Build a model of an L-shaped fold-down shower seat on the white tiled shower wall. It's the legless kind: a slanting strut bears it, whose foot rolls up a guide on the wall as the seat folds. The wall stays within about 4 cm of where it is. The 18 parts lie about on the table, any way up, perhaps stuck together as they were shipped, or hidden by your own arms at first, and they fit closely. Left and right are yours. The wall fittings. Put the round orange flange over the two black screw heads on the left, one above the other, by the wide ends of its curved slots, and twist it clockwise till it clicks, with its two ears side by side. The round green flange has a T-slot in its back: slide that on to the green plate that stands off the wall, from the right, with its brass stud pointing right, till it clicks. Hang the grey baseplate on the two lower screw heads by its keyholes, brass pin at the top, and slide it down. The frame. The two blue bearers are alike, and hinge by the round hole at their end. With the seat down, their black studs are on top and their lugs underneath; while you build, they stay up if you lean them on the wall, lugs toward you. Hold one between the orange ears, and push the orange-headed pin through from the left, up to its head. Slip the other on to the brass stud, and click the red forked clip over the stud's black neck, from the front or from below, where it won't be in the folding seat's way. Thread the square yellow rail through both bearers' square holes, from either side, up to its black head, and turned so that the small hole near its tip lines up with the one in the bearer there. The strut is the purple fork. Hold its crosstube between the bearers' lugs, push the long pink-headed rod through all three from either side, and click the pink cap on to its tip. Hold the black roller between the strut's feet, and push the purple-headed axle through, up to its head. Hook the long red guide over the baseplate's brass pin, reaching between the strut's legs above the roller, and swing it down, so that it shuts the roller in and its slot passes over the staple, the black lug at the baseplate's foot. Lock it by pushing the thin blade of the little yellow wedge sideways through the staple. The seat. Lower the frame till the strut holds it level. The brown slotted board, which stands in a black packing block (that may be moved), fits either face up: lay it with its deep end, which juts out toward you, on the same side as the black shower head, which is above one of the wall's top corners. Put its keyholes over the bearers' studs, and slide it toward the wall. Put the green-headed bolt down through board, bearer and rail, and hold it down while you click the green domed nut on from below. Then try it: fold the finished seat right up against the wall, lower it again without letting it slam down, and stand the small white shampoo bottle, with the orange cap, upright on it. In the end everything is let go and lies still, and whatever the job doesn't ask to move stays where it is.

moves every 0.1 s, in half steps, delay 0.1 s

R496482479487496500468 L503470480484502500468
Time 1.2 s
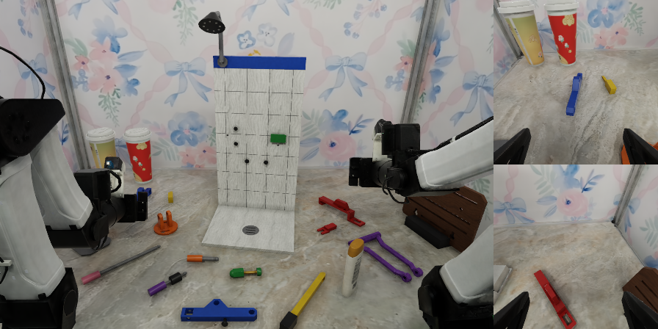C523 R579580427512537592599496489092 L423598421493530595600504506092

R493466457472492501468 L505442458470504499468
R489442440463488502483 L508412445458506498483
R486428433460486502500 L511422437446508498500
R487452423450486502500 L518474422423510498500
R487478413439486500500 L522508408410510498500
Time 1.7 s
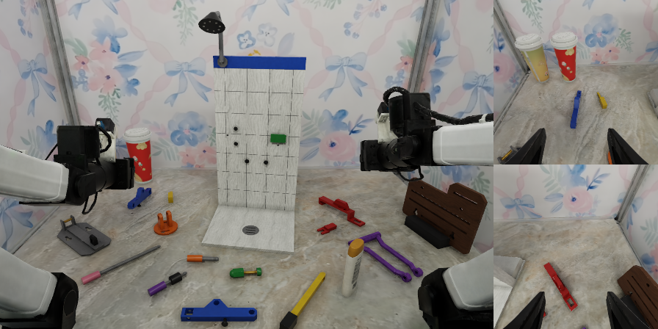C523 R577567420505549587600496496061 L423572416495537593600505504061

R488484409437484499500 L521502399411510496500
R489478405439484500500 L519480395418510497500
R489476405439484500500 L519464395424510496500
R485476402439484500500 L519460395425510495500
R484472401439484500500 L520460394427510496500
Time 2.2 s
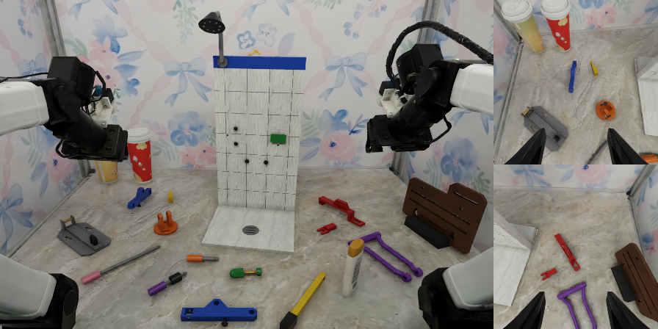C523 R575557407498574567600497506061 L426559404499570571600503498061

R482470397440482501500 L518456390427510496500
R487486416454486500500 L516478408443510498500
R493502438469490501500 L510504429460506499500
R497514455480494500500 L506524444470506499500
R498508473487496500500 L507518462481504498500
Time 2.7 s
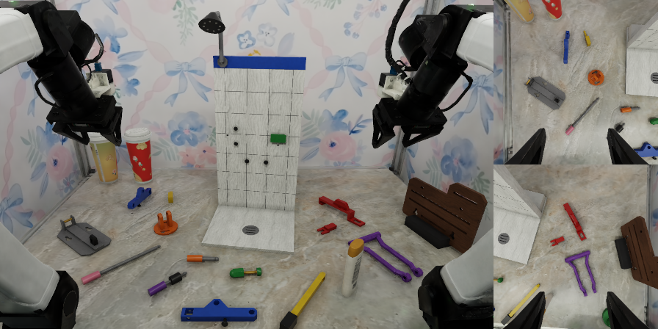C523 R573553396494587548599499513061 L427552393502587550600501494061

R497500485494498501500 L506510477488504499500
R497498490 L504504485493504499500
R498494496 L503500490
R498492499 L504498495
R500494500 L503496500
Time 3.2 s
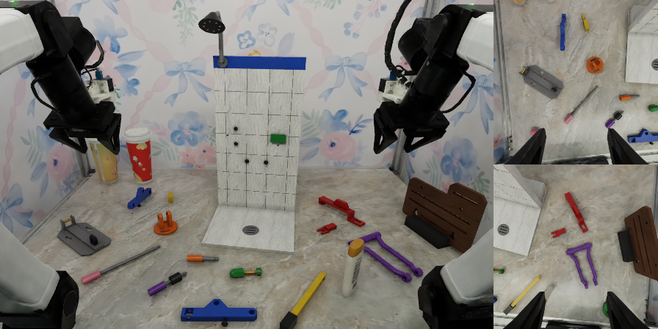C523 R573553394494589545599500513061 L428554390503590544600500493061

L500496503
L500496503
hold
hold
hold
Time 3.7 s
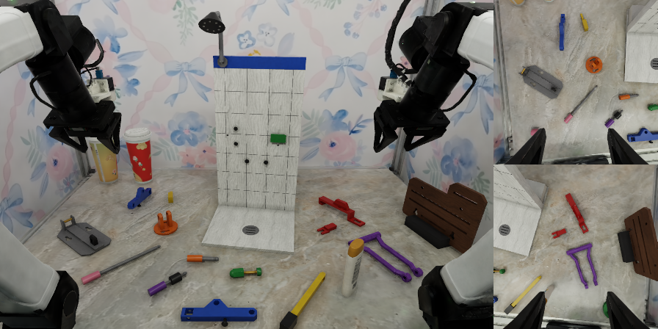C523 R573553394494589546599500513061 L428553390503589545600500492061

hold
L487526507495508503488
L475552513486516504488
L470568515482520506493
L466584517478524508500
L468584518478530508500
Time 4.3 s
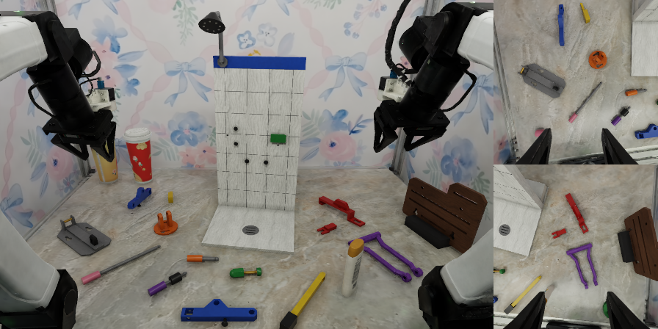C523 R573553394494589546599500513061 L424561392504593537599502484049

L469574517482530506500
L469578517481530508500
L468582515479532507500
L470578512479530507500
L467582512479530507500
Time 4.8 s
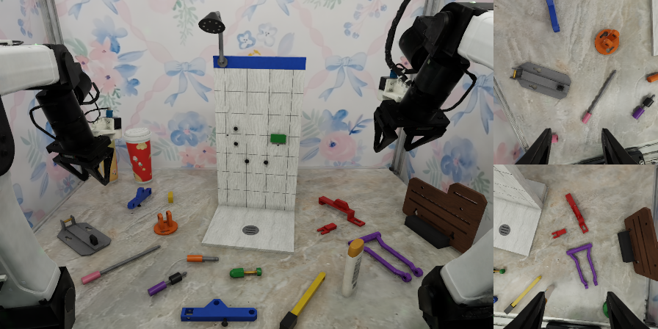C523 R573553394494589546599500513061 L418576396505597522594502467049

L466582511479530507500
L467576507479528507500
L464580507478526508500
L465576503477526510500
L464574500477524510500
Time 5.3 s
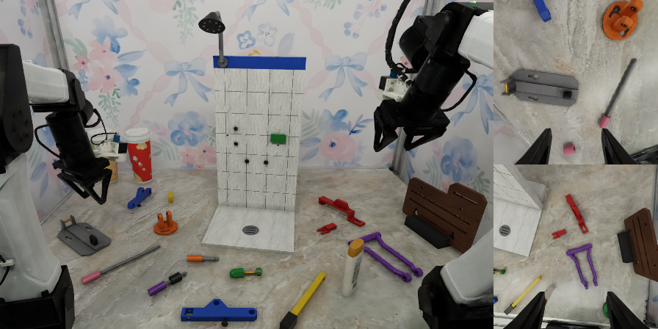C523 R573553394494588546599500513061 L413589400505599510587501451049

L471558495481518508500
L476548491488512506500
L481542488492508504500
L486542486492504504500
L487544484490502503500
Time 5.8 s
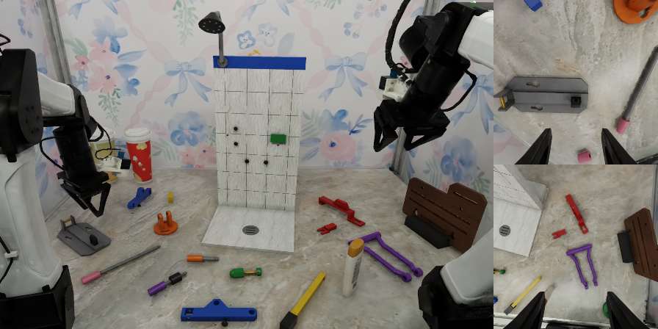C523 R573553394494588546599500513061 L410597402502600505582501442049

L488538486490502503500
L490536484490502503500
L490534484489500501500
L489536481489500501500
L490532480490500500500
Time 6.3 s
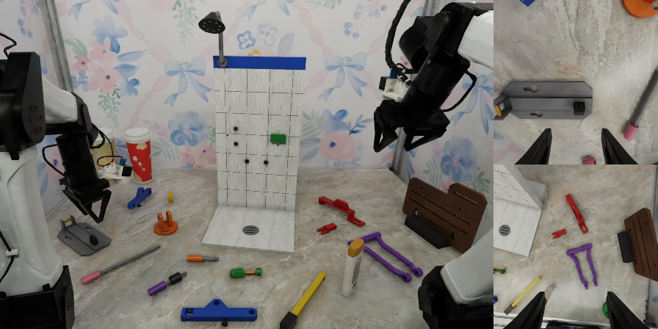C523 R573553394494589546599500513061 L409602403501600503580501441049

L492526478490498500500
L492520478492498501500
L494518478490498500500
L494518478490498500500
L496518476490496500500
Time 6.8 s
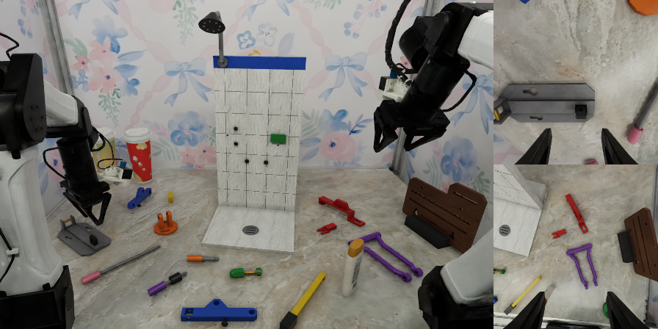C523 R573553394494589546599500513061 L409603403501600503580501440049

L496516479490496500500
L497510485494498501500
L499502492
L499500494
hold
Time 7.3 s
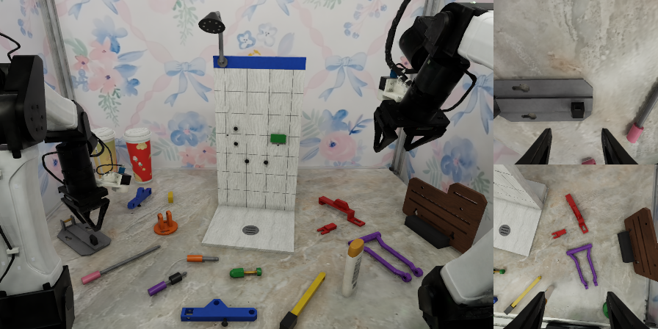C523 R573553394494589546599500513061 L408605400501600500581499441049

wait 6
L500514500
L498528499
L498528499
L496528505
L496528512
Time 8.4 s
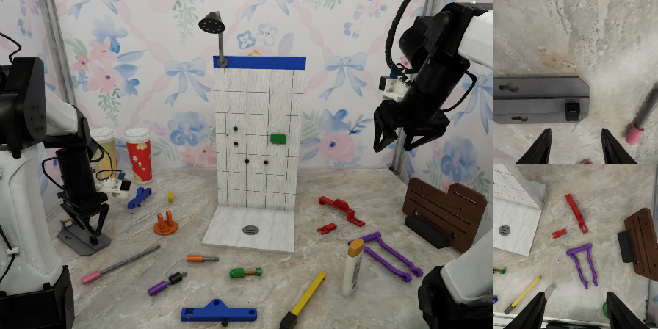C523 R573553394494589546599500513061 L408608398501600498581498441049

L497530510
L497530510
L497530510
L497528510
L498526509
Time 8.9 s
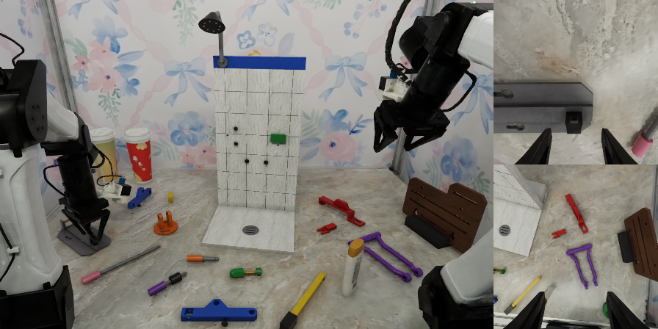C523 R573553394494589546599500513061 L408613399501600499581498441049

L498524509
L498522509
L499518507
L498514506
L498510506
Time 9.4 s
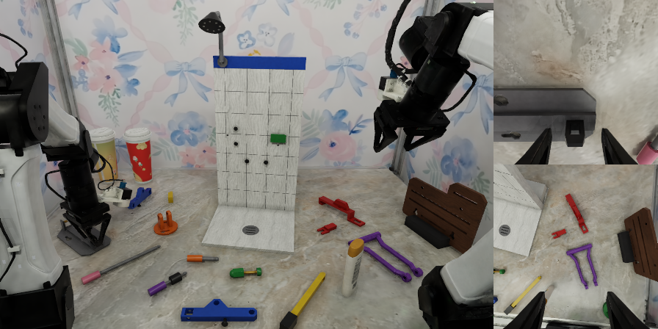C523 R573553394494589546599500513061 L408615399501600499581499441049

L498510506
L499510504
L499510504
L500508503
L500506503
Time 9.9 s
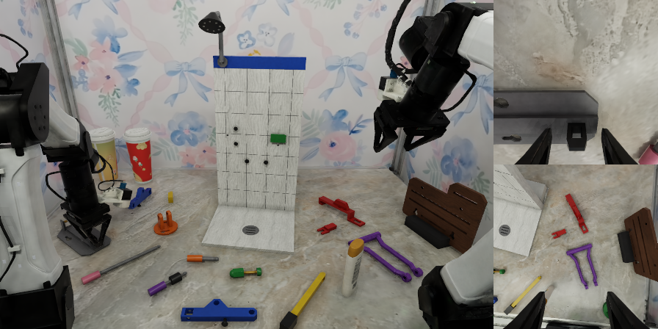C523 R573553394494589546599500513061 L408616399501600499581499441049

hold
hold
hold
hold
hold
L501500498500498500460
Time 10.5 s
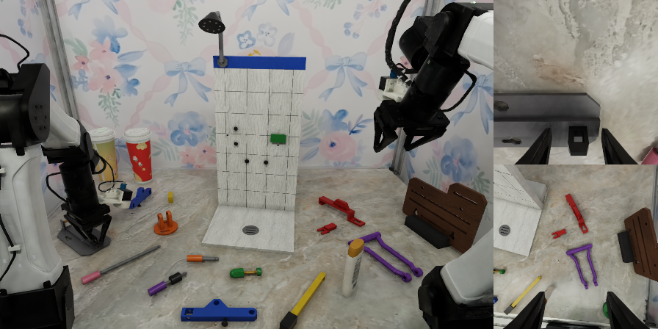C523 R573553394494589546599500513061 L408616400501600500581499441049

L501500498500498500460
L501498498500498500480
L500498500500500500492
L500498500502500501492
L500498500502500501492
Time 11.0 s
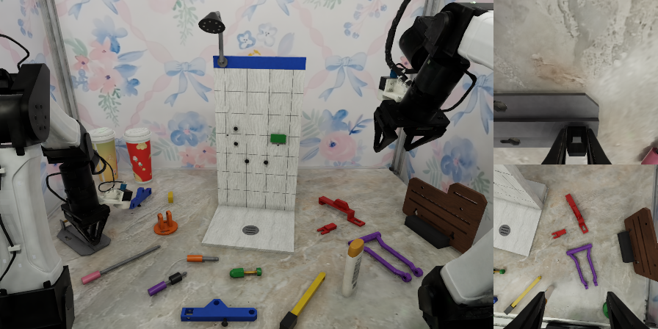C523 R573553394494589546599500513061 L408616400501600500581499441018

hold
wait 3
L500476500
L500454500
L506440505503504502490
L512426517512508504490
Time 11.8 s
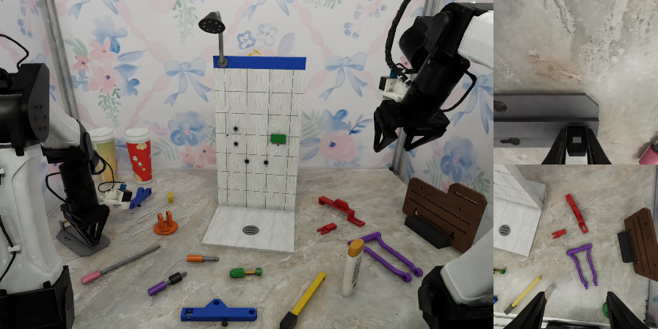C523 R573553394494589546599500513061 L408615398501600498581498441018

L521428532525518510490
L532436540534526514490
L538442545539530518490
L539450548541532519490
L539450551544532519490
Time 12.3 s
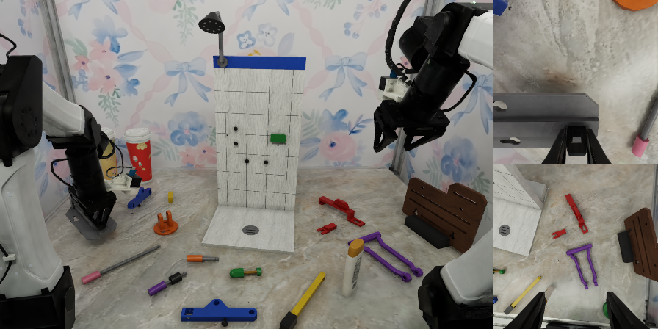C523 R573553394494589546599500513061 L415605402494599514571514431018

L539446554548532520490
L541438555552532518490
L544432557555532518490
L546428561556530516490
L547424563556528516490
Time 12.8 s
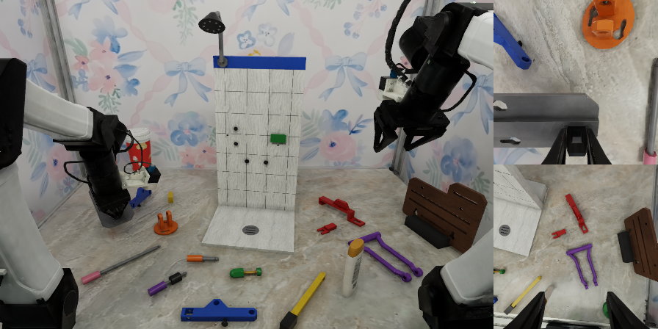C523 R573553394494589546599500513061 L424599406491592539553538424018

L552422566558528517490
L557420570560526517490
L562416574563524517490
L565412579563520517490
L545420569553512511490
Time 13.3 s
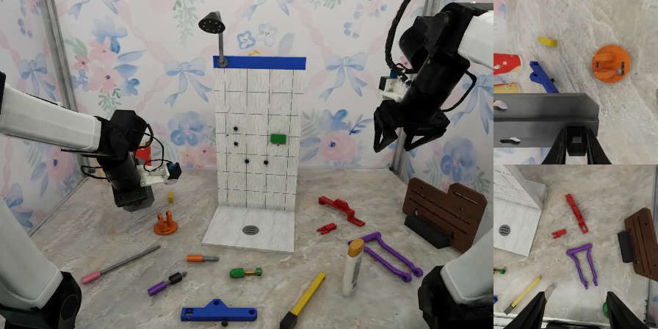C523 R573553394494589546599500513061 L436592413492577563533561428018

L547416570554510509490
L552418569555508508490
L550424562551508507490
L563426562550508504490
L566428565552504505490
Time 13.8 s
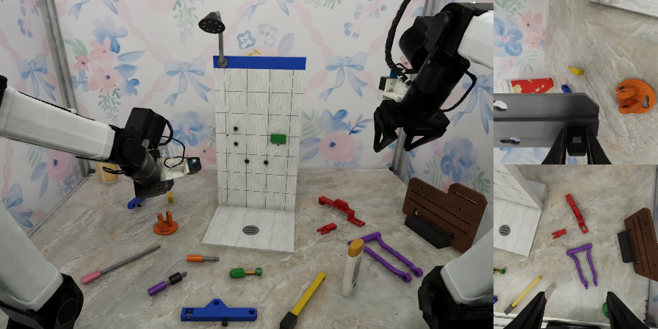C523 R573553394494589546599500513061 L446585421494561579523578441018

L571428561550502504490
L580432557553500501490
L579430555555496498490
L583430553557494496490
L558434543546494493490
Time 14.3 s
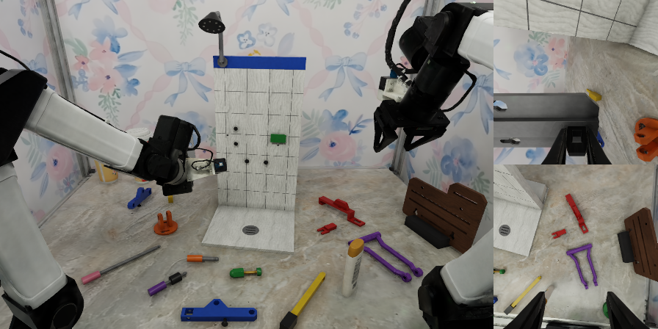C523 R573553394494589546599500513061 L462583428495544590514589457018

L557436534546492490490
L565436531547490489490
L582448529548490487490
L568450523540492488490
L562444518542490482490
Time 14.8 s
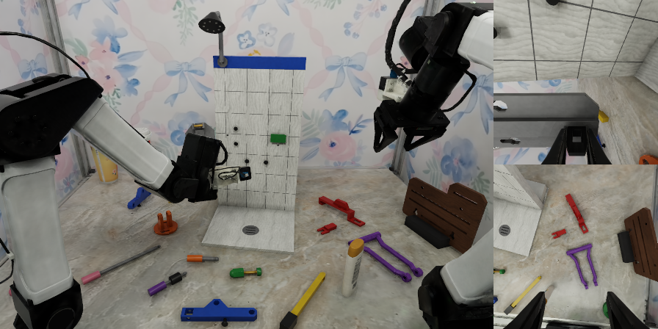C523 R573553394494589546599500513061 L476587429495531595510595470018

L566436513546490477490
L581446507547490476490
L568452505537494478490
L560460499534494479490
L557462496534494479490
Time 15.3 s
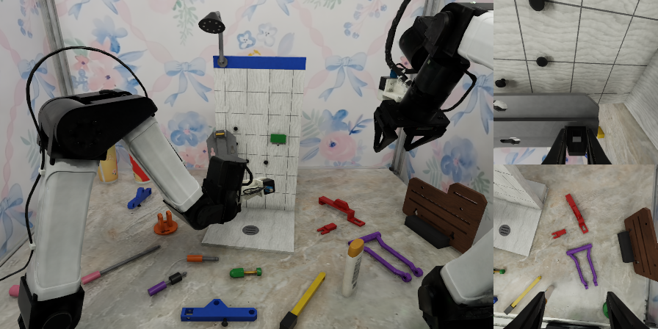C523 R573553394494589546599500513061 L488589428495518598512598483018

L569478490534496479490
L556478490528498481490
L554484496527506488490
L549486506526510493490
L548492510524512496490
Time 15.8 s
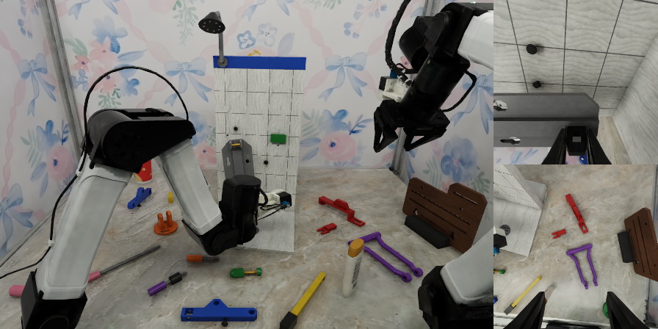C523 R573553394494589546599500513061 L497594425497508600511599492018

L545498517519520505490
L543490523518524509490
L543480526518524506490
L537474531517520501490
L527470537515514497490
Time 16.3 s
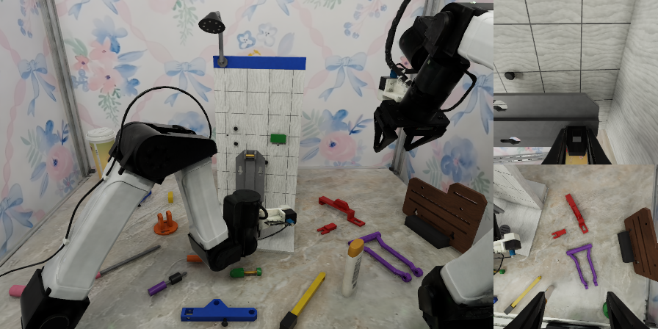C523 R573553394494589546599500513061 L503601427508507599497600493018

L523468536516510492490
L522468533515508491490
L521470529513508490490
L518472529512506491490
L517472531512506491490
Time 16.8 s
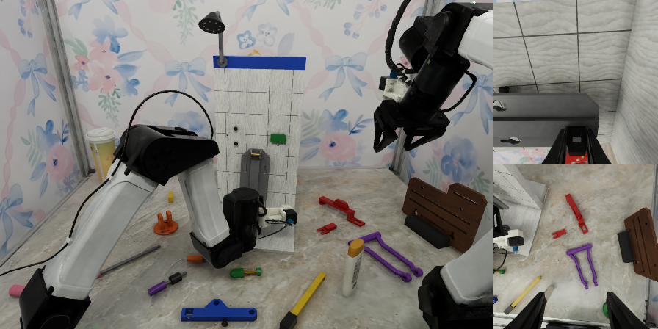C523 R573553394494589546599500513061 L504601431511505599495600495018

L516476528512506491490
L515478520509504492490
L513476516509504492490
L513474513510504490490
L513474513510504490490
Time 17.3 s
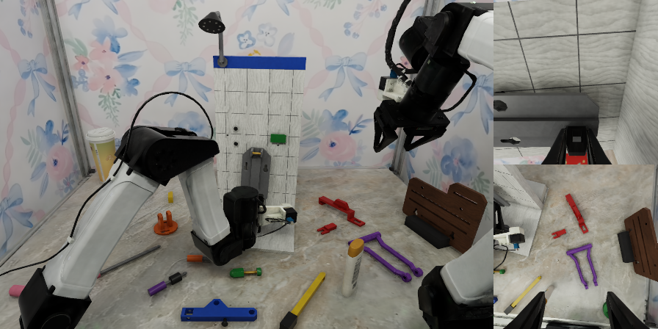C523 R573553394494589546599500513061 L505602433513505599494600496018

L513472513510502490490
L510474510510502490490
L505480507506500492490
L500488503504500495490
L499496502
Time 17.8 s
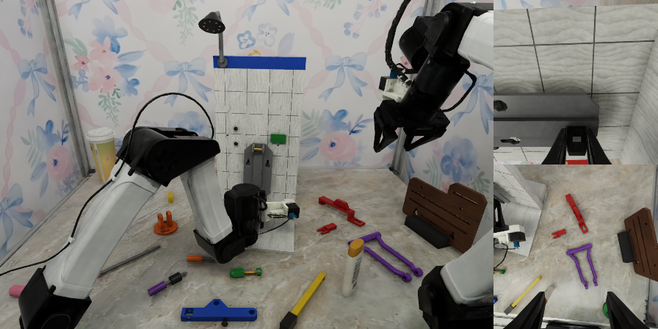C523 R573553394494589546599500513061 L507598434514501599498600500018

hold
hold
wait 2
L496504505
L494504511
L493504512
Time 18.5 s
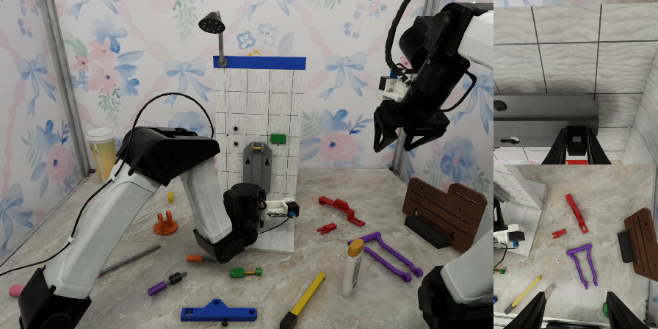C523 R573553394494589546599500513061 L506598435514500599499600500018

L495502509
hold
L504502498
L504504498
L504504498
L504502498
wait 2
L503502502
L502502507
L504502511
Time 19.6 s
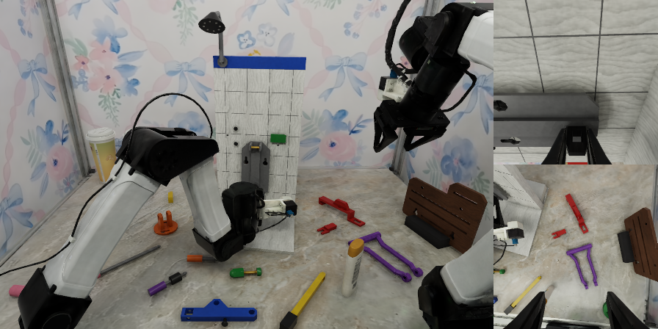C523 R573553394494589546599500513061 L506598436513500599499600500018

L504504514
L501506511
L500506510
L500506510
L500506510
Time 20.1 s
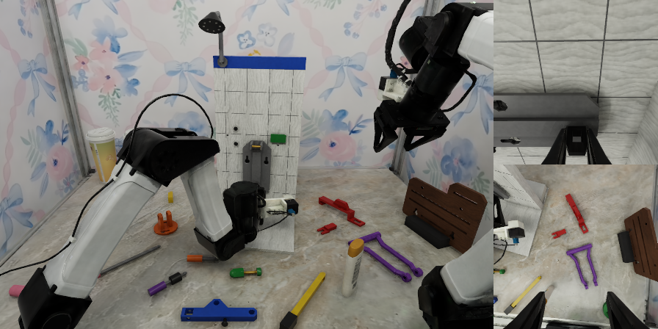C523 R573553394494589546599500513061 L506598437514499599500600501018

L500506510
L500506510
L500506510
L500506510
L500506503
L501508496497500500490
L500508490
L501508483
L498508483
L492510491
L490508497
L488508499
L488508499
L494506495
L494506495
L494508495
L494508495
L495504496
hold
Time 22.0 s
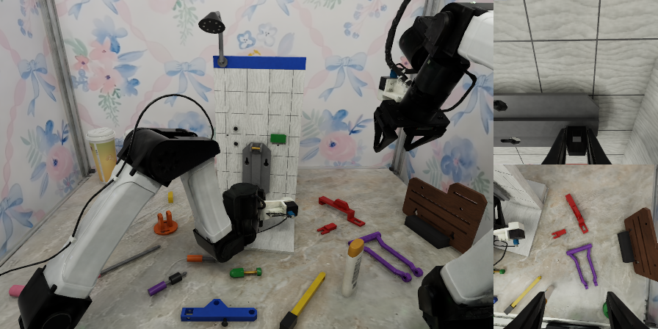C523 R573553394494589546599500513061 L506599436514500599499600500018

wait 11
L499496502
L498496506
L499496504
L499496504
L499496504
L499494504
L496494505
L498494503
L498494503
L499494504
L500494503
L500494503
L502494501
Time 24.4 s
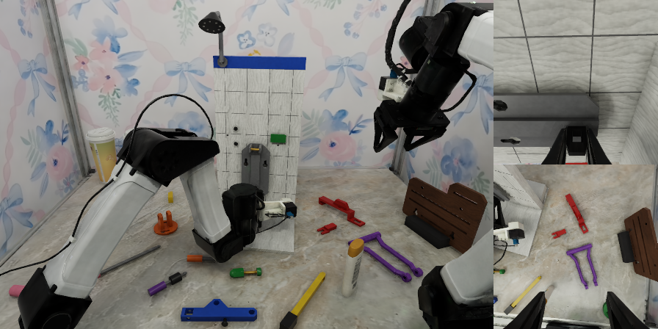C523 R573553394494589546599500513061 L505600436514501599499600499018

L502494501
L502494501
L502494501
L502494501
L502494501
L502494501
L502496501
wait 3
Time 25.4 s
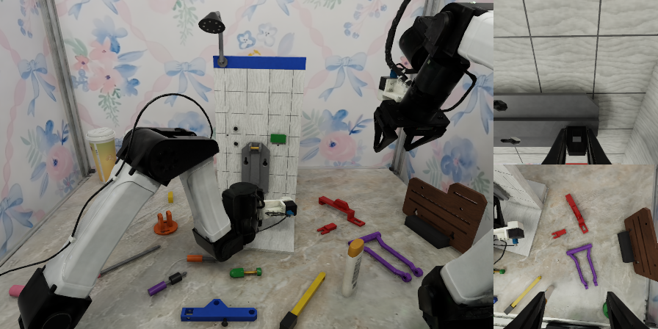C523 R573553394494589546599500513061 L505599436514500599500600500018

hold
L503500502
L502500507
L503500510
L503502510
L502504507
L501502506
L500502503
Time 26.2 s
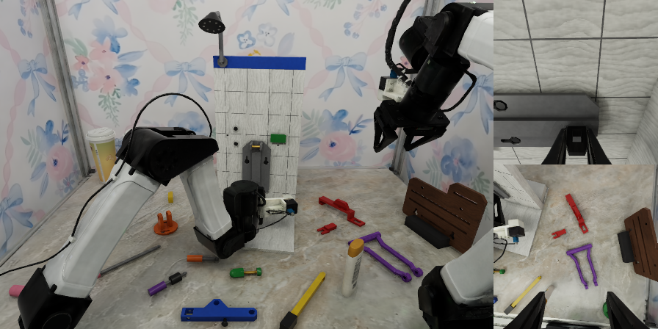C523 R573553394494589546599500513061 L506598438514501599499600499018

hold
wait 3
L501510506498500503490
L500516510496500505490
L498522509496500505490
L499528504
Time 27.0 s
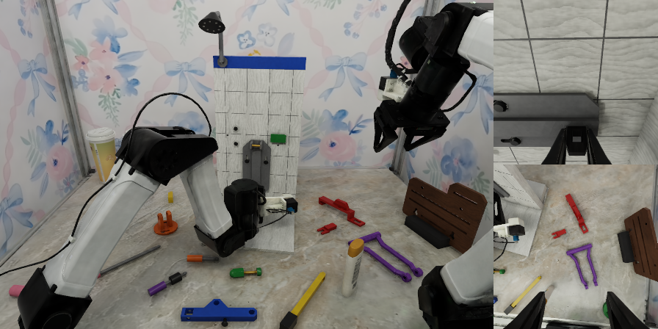C523 R573553394494589546599500513061 L506598439514501599499600499018

L499534504
L499540504
L498538503496500505490
L498538503495500506490
L499530502496500505490
L502522501499500502490
